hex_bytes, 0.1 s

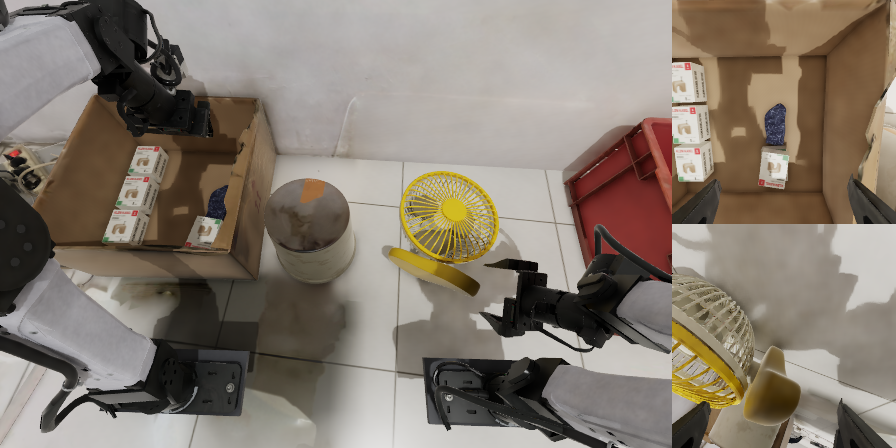R 297 598 123, -38 84 39, -11 37 -92, 90. L -292 441 394, -2 95 32, 100 4 -6, 88. Camera 724, -1 91 41, 100 1 0

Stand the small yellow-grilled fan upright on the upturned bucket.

80580C80583578B746006800800800800800800082
